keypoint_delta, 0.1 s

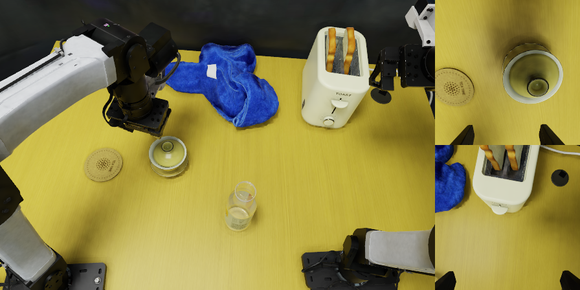R 342 409 376, -3 89 46, 100 3 2, 95. L -136 557 353, -2 100 6, 96 3 -26, 60. Camera 710, 3 87 50, 100 -3 0

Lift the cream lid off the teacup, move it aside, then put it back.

L536524512496498486507501486
